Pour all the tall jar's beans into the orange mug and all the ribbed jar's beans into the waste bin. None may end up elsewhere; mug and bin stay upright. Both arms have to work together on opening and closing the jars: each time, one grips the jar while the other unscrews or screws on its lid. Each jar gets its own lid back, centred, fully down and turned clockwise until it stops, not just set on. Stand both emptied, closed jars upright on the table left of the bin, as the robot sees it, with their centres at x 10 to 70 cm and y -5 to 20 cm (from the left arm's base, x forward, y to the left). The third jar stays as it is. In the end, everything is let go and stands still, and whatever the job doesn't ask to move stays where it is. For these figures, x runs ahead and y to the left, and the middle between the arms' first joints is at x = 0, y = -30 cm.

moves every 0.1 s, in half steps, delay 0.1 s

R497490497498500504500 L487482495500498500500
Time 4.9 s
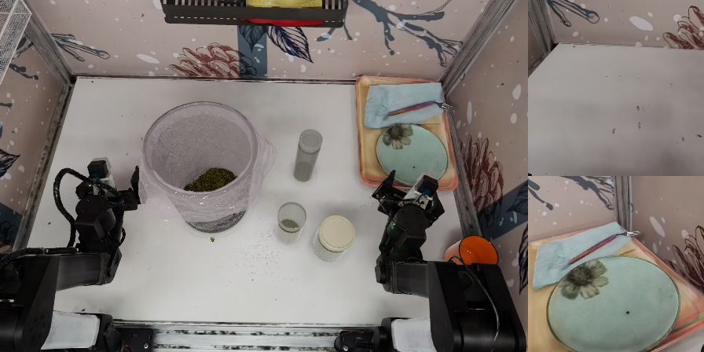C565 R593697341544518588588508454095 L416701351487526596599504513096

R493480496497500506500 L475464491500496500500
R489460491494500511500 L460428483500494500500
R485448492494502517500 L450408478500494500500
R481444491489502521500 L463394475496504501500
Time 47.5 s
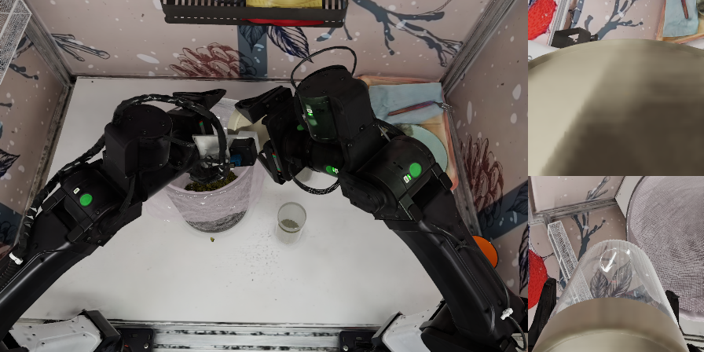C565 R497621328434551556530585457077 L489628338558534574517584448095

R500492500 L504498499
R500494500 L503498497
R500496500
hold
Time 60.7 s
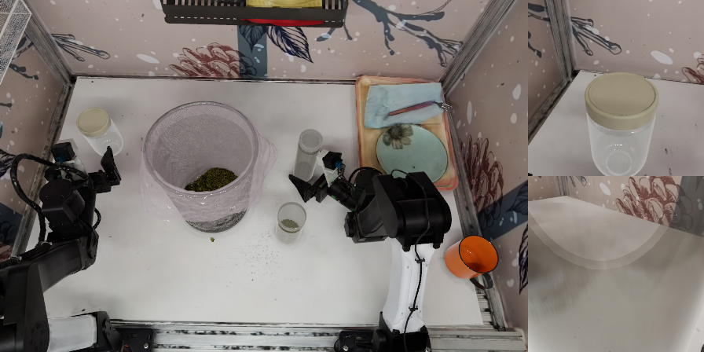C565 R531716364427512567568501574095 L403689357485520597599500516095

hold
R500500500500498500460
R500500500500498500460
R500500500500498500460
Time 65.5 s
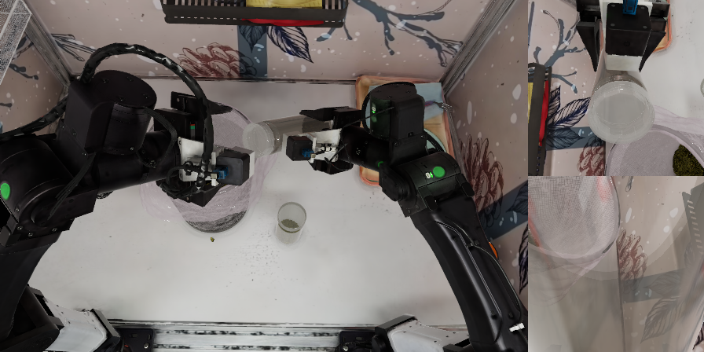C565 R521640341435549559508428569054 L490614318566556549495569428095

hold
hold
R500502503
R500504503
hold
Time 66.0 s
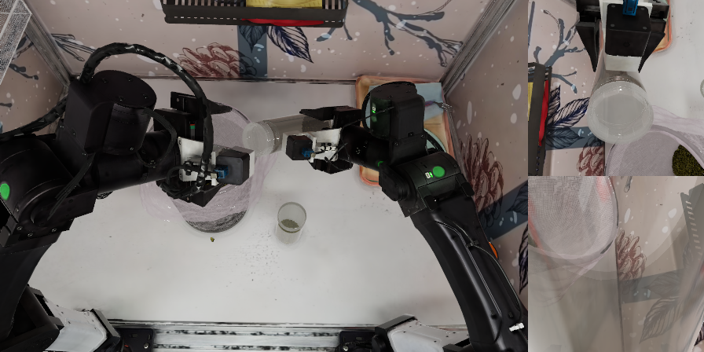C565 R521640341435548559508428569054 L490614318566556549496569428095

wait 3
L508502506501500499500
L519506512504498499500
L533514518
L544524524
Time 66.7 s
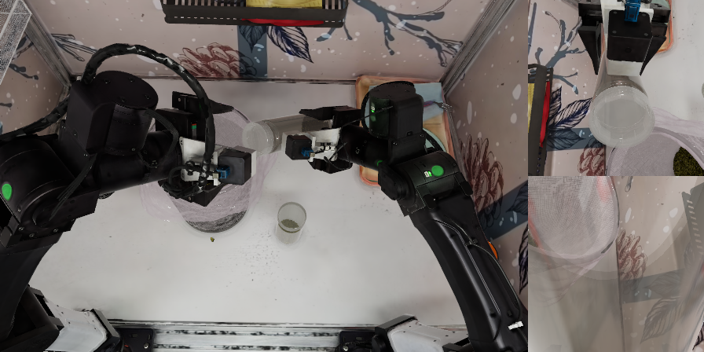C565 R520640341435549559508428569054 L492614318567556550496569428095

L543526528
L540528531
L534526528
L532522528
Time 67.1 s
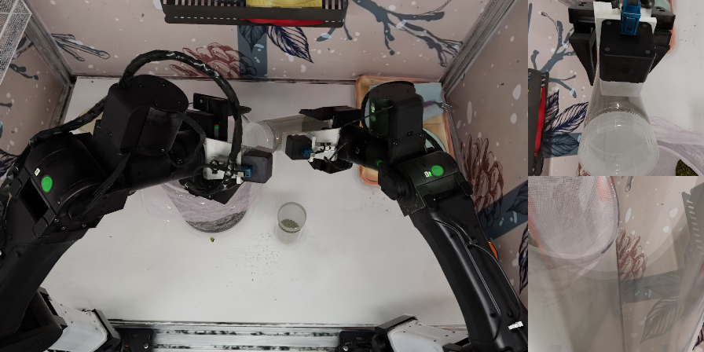C565 R520640341435549559508428569054 L497618321566556550496569428095

L527520524
L526520522
L518516516
L514510512
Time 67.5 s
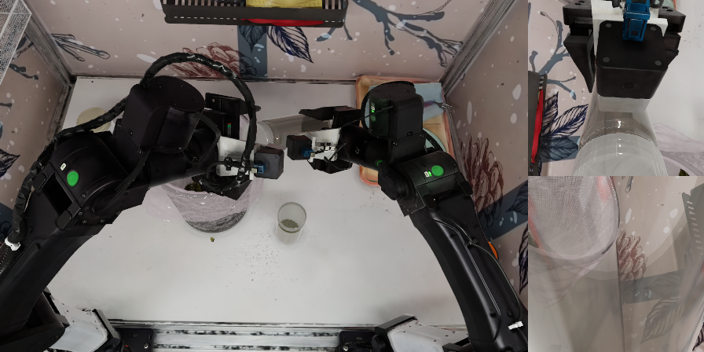C565 R520640341435548558508428569054 L501621323566555551496570428095

L508506509
L505508506
L505510506
L504510504
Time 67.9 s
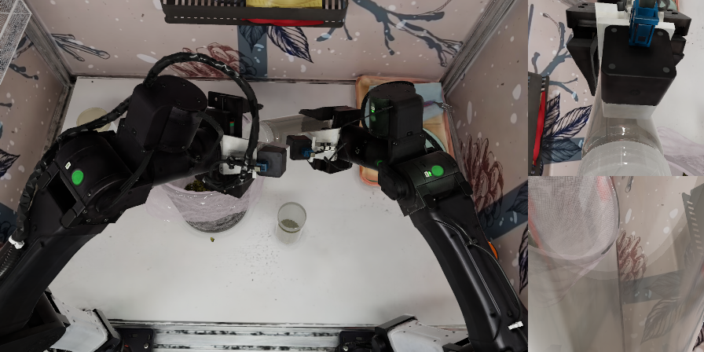C565 R520640341435548558508428569054 L502621324566555551497570429095

L504506504
L503502503
hold
hold
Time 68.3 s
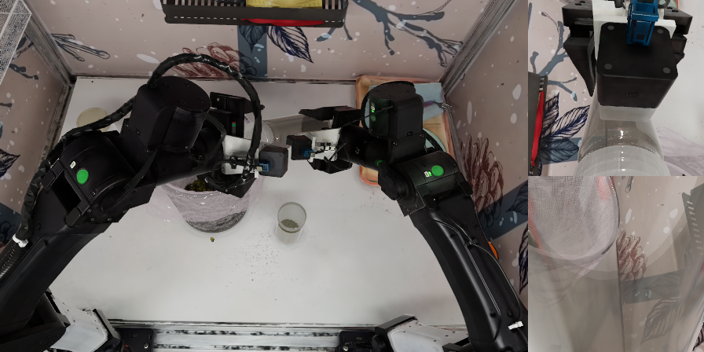C565 R520640341435548558508428569054 L502622325566555551497570429095

L500502500499500501460
L500502500499500501460
L500502500499500501460
L497498497500500500460
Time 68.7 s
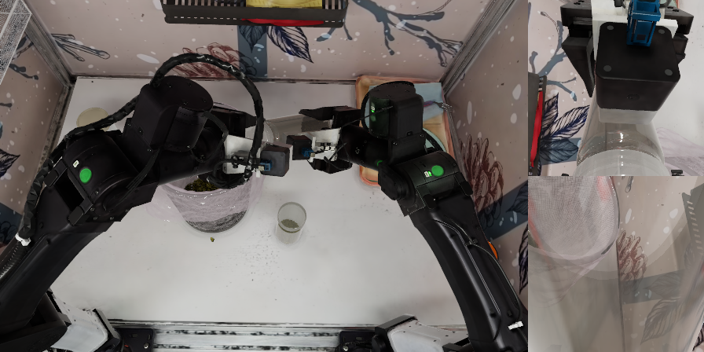C565 R520640341435548558508428569054 L502623325566555551496570429055

L497496497500500500460
L497496497500500500460
L497496497500500500460
L496496498
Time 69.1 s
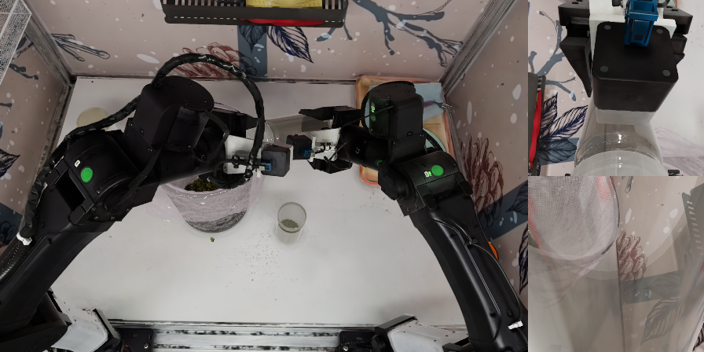C565 R520640341435548558508428569054 L502623325566556551496570428053

L496496498
L497496500
L497498500
L499498499
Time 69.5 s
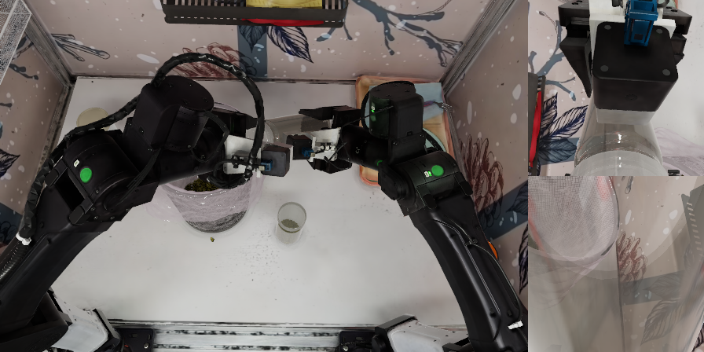C565 R520640341434548558508428569054 L502623325566556551496570428053

hold
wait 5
L500500500472478479490
L501500501445456458490
L503502503423438441490
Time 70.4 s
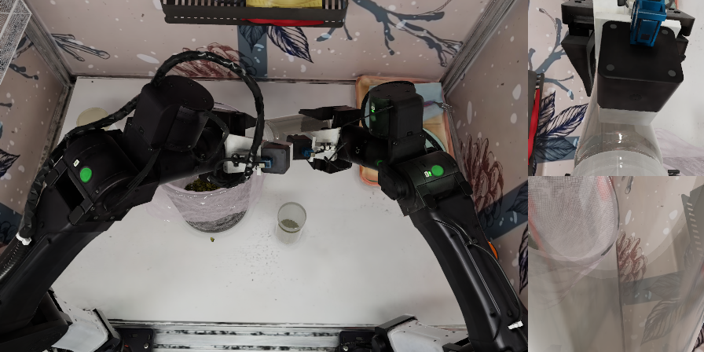C565 R520640341434548558508428569054 L502623325566556551502566425053

L503502503409428432490
L503502503405424427490
L504502502401422426490
L504502502399422424490
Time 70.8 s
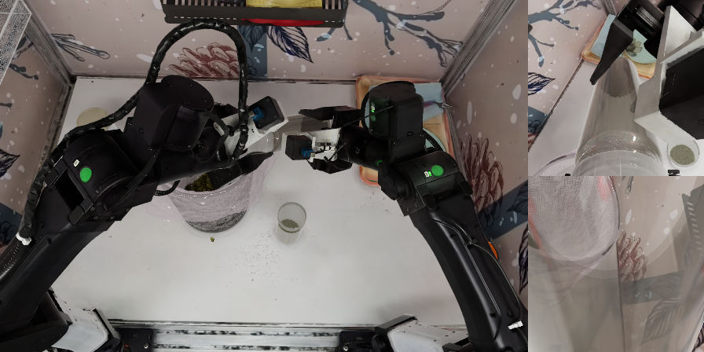C565 R520640341434548558508428569054 L502622325566556551545525414053

L504502502398420423490
L504502502426442444490
L506502500453466464490
L506502500477484481490
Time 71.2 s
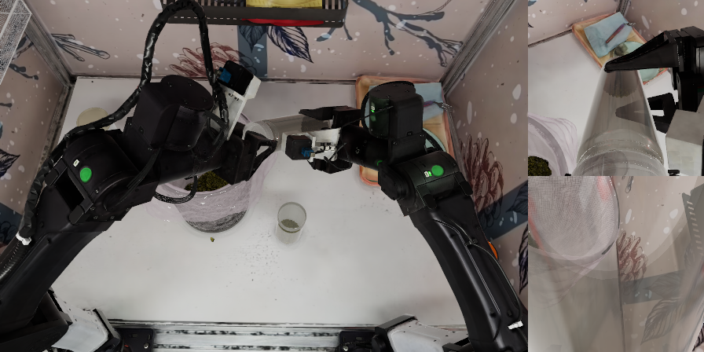C565 R520640341435548558508428569054 L502622325565556551572474436053

L506502500489494491490
L506502500495498494490
L506502500
L506502500
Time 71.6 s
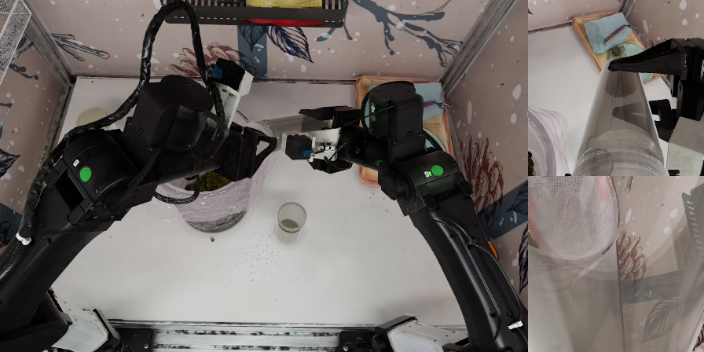C565 R520640341435548558508428569054 L502622325565556551574465443053

L506502500
L506502500
L504500499
L503500497
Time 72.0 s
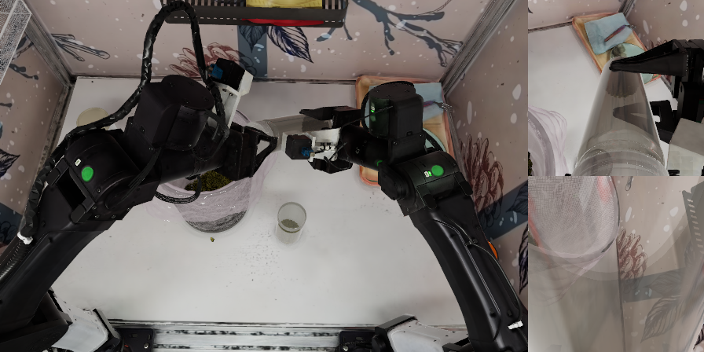C565 R521640341435549559508428569054 L502623326565556551574464443053

R497498497 L503498497
R497498497 L503500497
R497498497 L499496493
R499498499 L493492490
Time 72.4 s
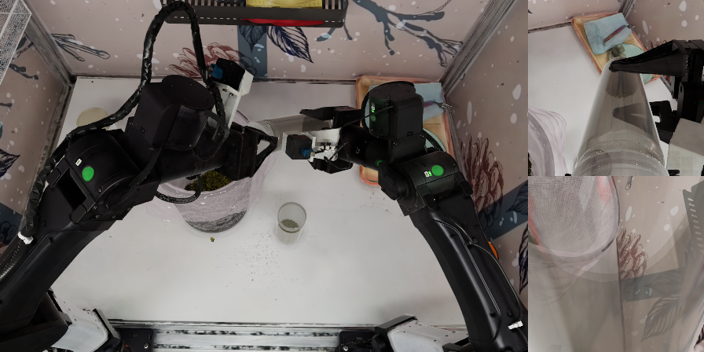C565 R521640341436549559508428569054 L502623326566556551574464443053

R499498499 L484484482
L473476476
L460466466
L449458460
L446458460
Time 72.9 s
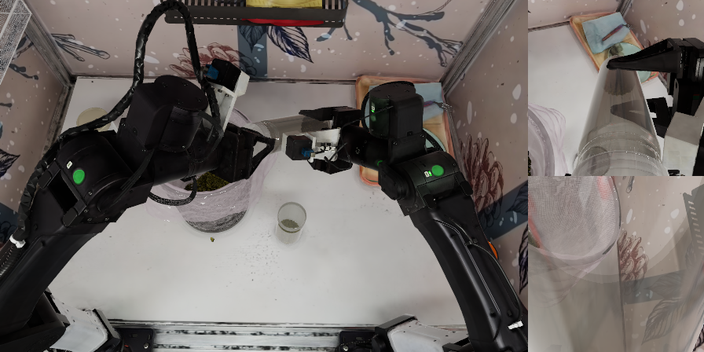C565 R520640341435549558508428569054 L501621323567555550573463443053

L449462466
R521506505491514505490 L457480477500496506490
R542512507484528509490 L465492486500496508490
R573522511472548517490 L472502493500496508490
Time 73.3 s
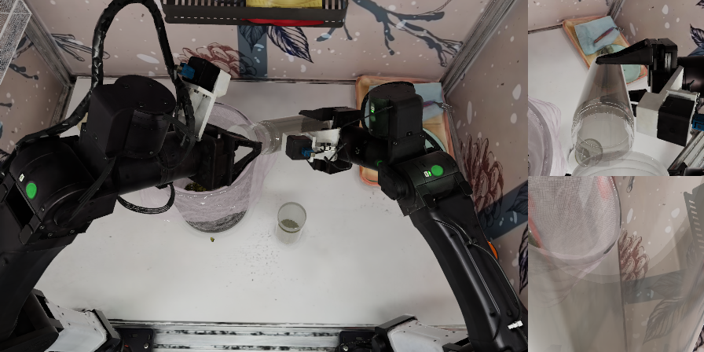C565 R521641341435549558510430570054 L496614318570553549571461441053

R597522513464564523490 L476504498500496508490
R609524508462574530490 L480504499501494507490
R610530501459578533490 L482502501501494507490
R612538491458580537490 L480500502503494506490
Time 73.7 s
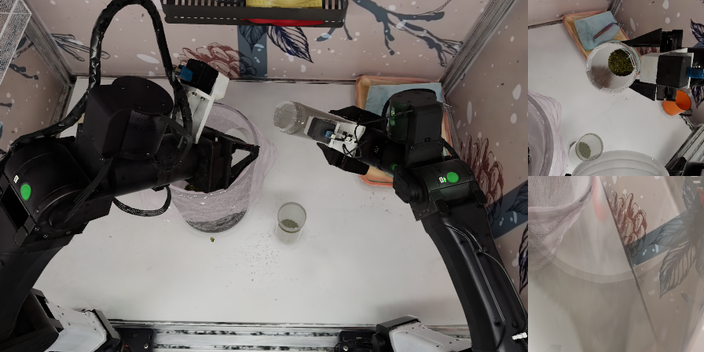C565 R535645343449553568538443573054 L496615317569554547571462441053

R612538488459582538490 L480500505503494506490
R611540484463584540490 L484498504503494506490
R610540480466584540490 L486496502504496504490
R607540471469584540490 L490498504
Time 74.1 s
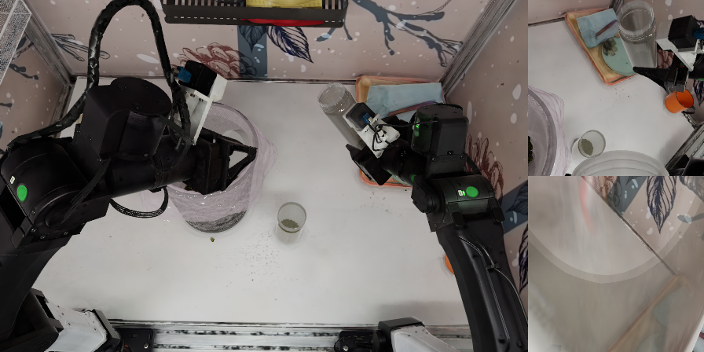C565 R552650342468559575573465559054 L494615317568555548571463441053

R609538467473586541490 L497504506
R605540460476586542490 L498506504
R603540456479586542490 L500506503
R601538453482588542490 L501504501
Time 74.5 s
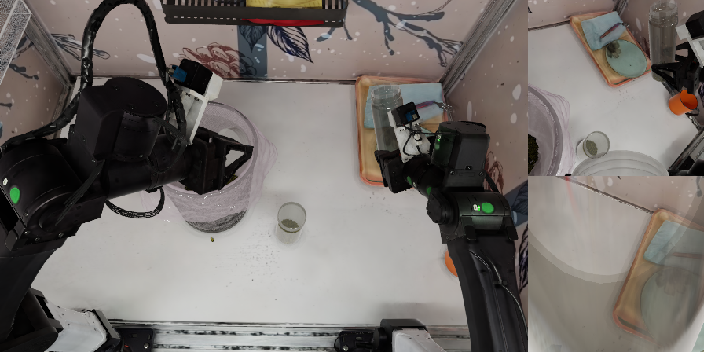C565 R568656338489564576596486526054 L493614317567555549572464441053

R597538448484588542490 L501504501
R594540443489588541490 L501504501
R591540437490590539490
R587538432493590537490
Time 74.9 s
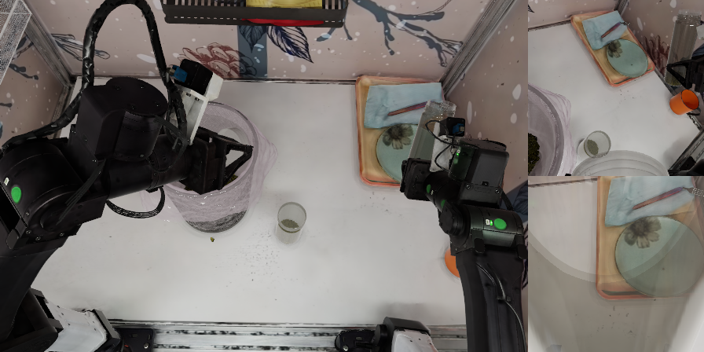C565 R582662331508568573598506484054 L493615317567556549573465441053

R586536431496592537490 L501496499
R582538424499592534490 L501494499
R579540421502594534490 L501494499
R574538415505594531490 L501494499
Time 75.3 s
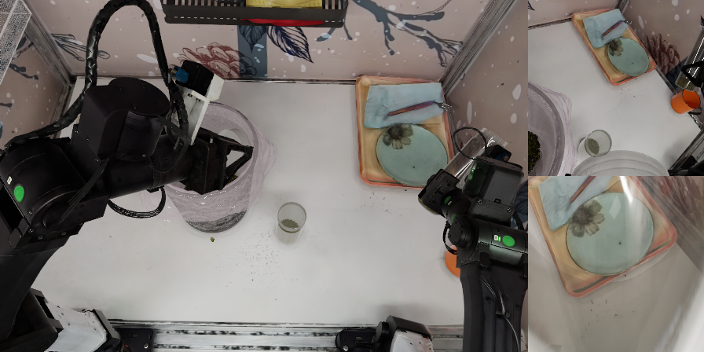C565 R595667322526572564579522443054 L493615317566556549573465442053

R570536413507594529490 L501494499
R561532416508586523490 L501494499
R552530421508578520490 L501494499
R542524434507566516490 L501494499
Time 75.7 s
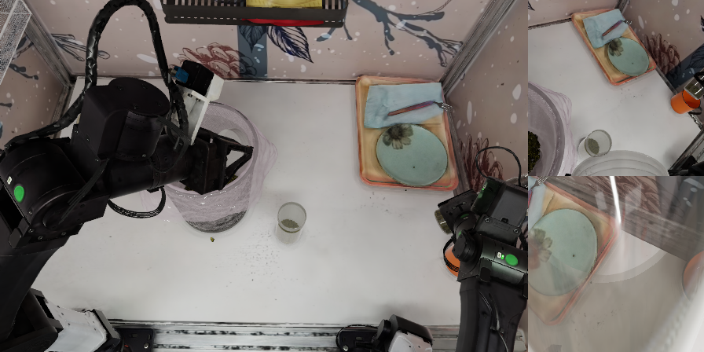C565 R605672311541574553545534417054 L493615317566556549573465442053

R535520443504554513490 L501494499
R523514460500536508490 L501496499
R515510472497524506490
R508506479496514501490
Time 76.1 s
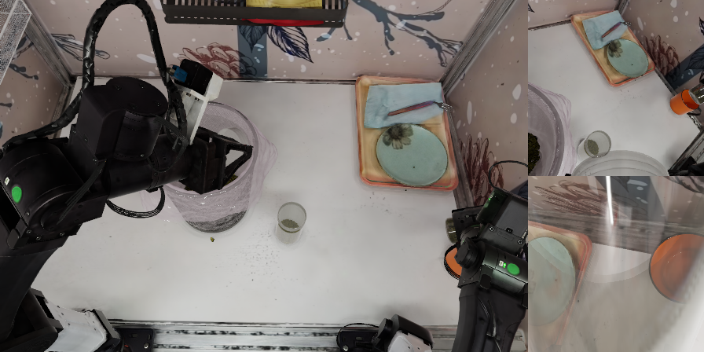C565 R609674305548575546522541411054 L493615317567556549573465441053

R506506483494510500490
R506506483493508498490
R506506483493506498490
R503506486493504498490
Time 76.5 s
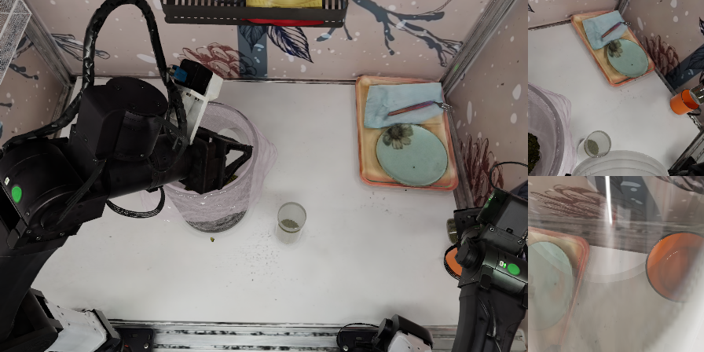C565 R609675304549575544519541411054 L493615317567556549573465441053

R502504490494504500490
R502502493
hold
hold
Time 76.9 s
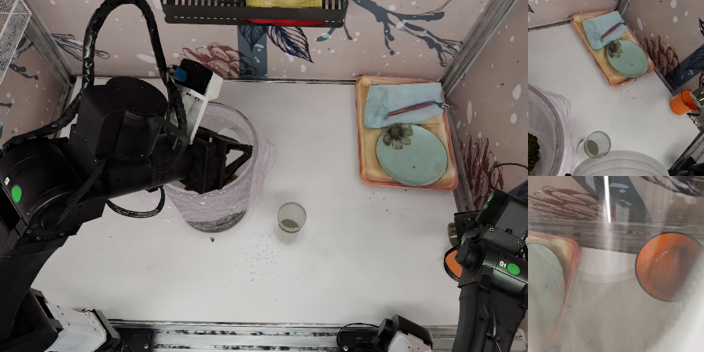C565 R610675302550576541517538409054 L493615317567555550573465441053

hold
R500498503
R500498503
R500498503
R500498503
R500498503
R500496503
R500496503
R493504510510498505490
R484512518519496512490
R472526526530494521490
R464538531537492528490
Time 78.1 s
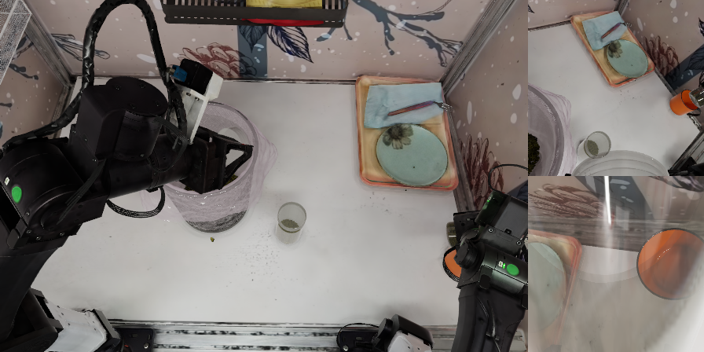C565 R609677303548576543516541410054 L493615317567555550573465441053

R458540534541492533490
R456536538545490534490
R453530541547490536490
R452528539547488536490
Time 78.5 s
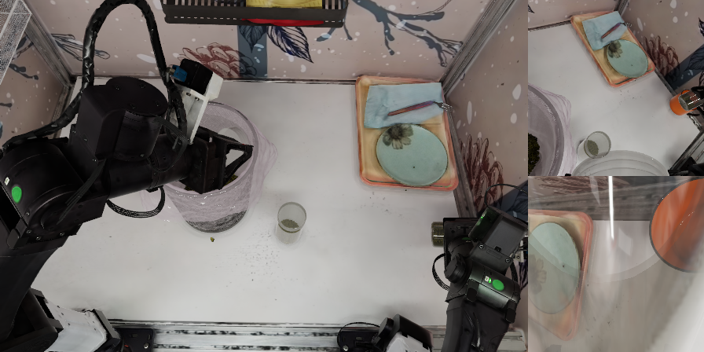C565 R604685305536575555509557418054 L493615317567555550573465441053

R449524539547486536490
R448522538547484536490
R445520535547482536490
R444516533547482536490
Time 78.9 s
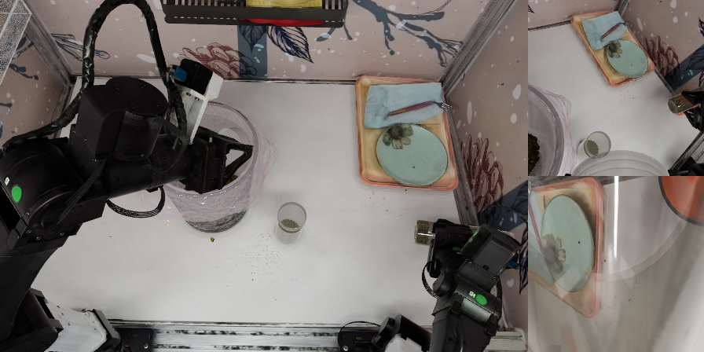C565 R598692307523569569499571430054 L493615317567555550573465441053

R458504531543488537490
R472490532538494538490
R489474532534500537490
R496474531528504539490
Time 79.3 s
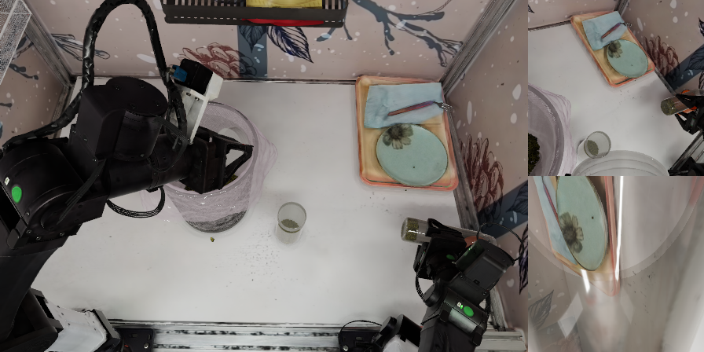C565 R594694310512559580485581443054 L493615317567555550573465441053

R500474527525506542490
R503472524527506543490
R506460521528506542490
R509452519530504541490
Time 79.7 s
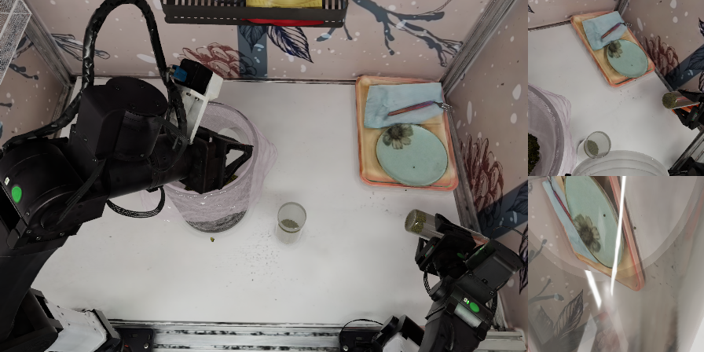C565 R596692312507554584464580452054 L493615317567555550573465441053

R509444516530502541490
R512436516533500541490
R512430513534496539490
R514432509534494539490
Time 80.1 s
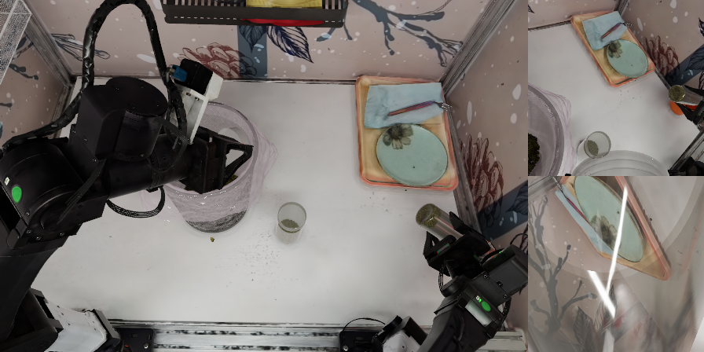C565 R600689313504547588443574464054 L493615317567555550573465441053

R514434503533492538490
R514436501534492537490
R514440498533490538490
R514440495534488537490
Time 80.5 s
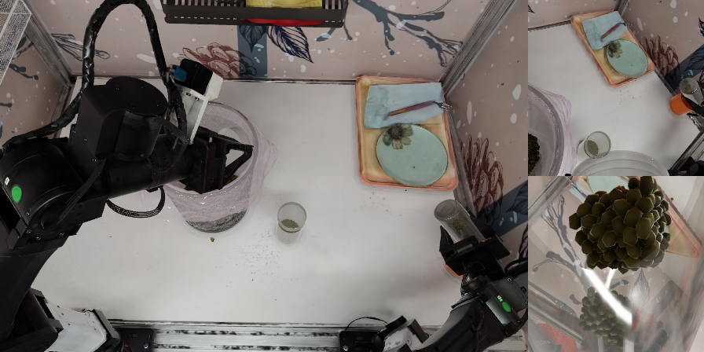C565 R606683312500537593426563475054 L493615317567555550573465441053

R517444492533486538490
R517450489533486538490
R513458488529486534490
R509462489524486529490
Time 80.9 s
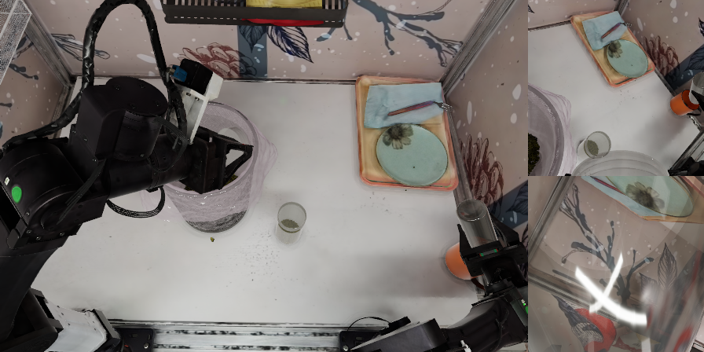C565 R613679310496526597415549483054 L493615317567555550573465441053

R499466496519486518490
R490472498517488509490
R483480499513488505490
R483484499510490502490
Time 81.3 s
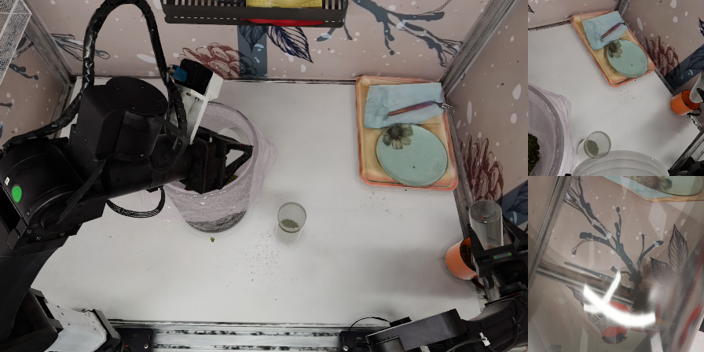C565 R615676309493519598411542485054 L493615317567555550573465441053

R485488498510490502490
R485488498508492503490
R487490498507492502490
R489494500504494502490
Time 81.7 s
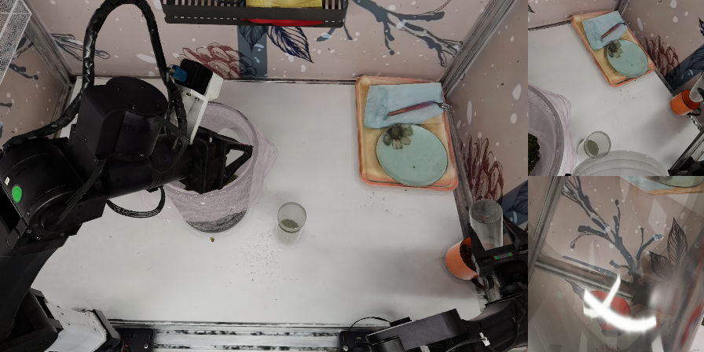C565 R614675309490517598411542484054 L493615317567555550573465441053

R493498498
R496500498
hold
hold
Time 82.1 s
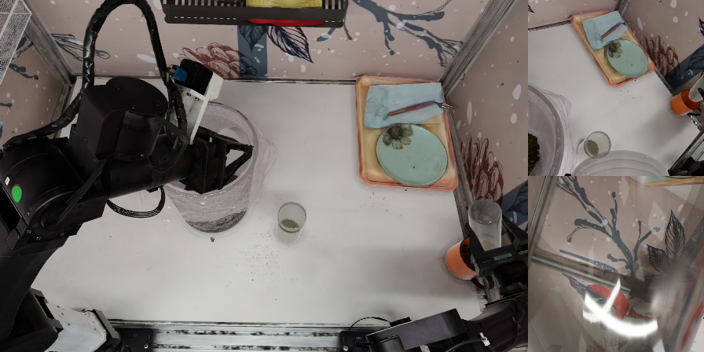C565 R613674309488515598411542483054 L493615317567555550573465441053

hold
hold
hold
hold
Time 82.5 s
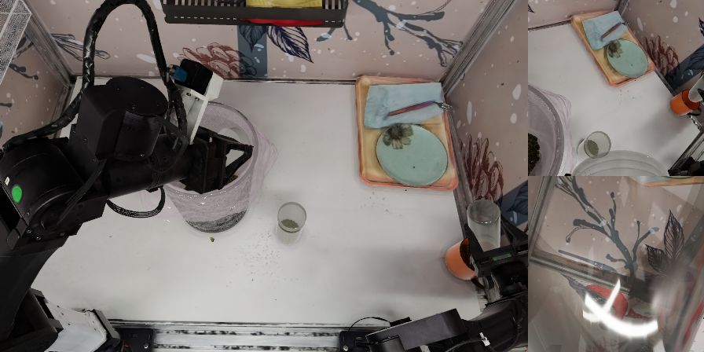C565 R613675309488515598411542482054 L493615317567555550573465441053

R484498521491500487490
R465496541481498474490
R436488557472496452490
R423482561468498437490
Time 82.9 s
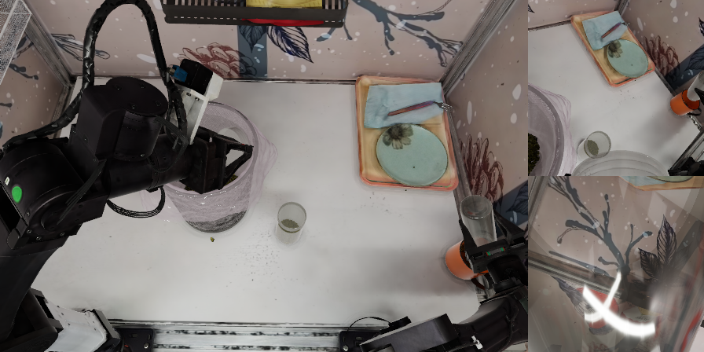C565 R608674313485520597415547477054 L493615317567555550573465441053

R435480550474498425490
R453482541482494422490
R473486533489490420490
R478486529493484416490
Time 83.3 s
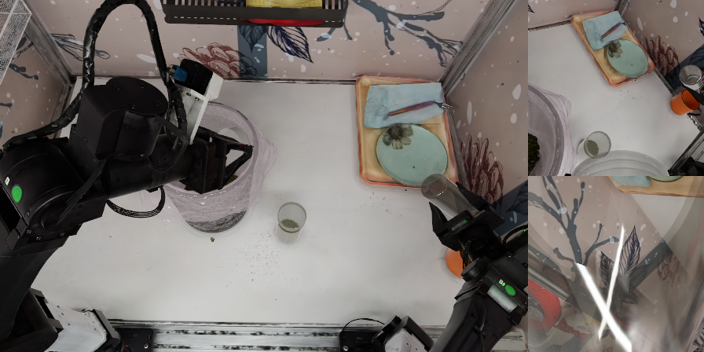C565 R593668322483533593440571464054 L493615317567555550573465441053

R474480527500476415490
R471476527504470414490
R469472529507466414490
R468474530510462414490
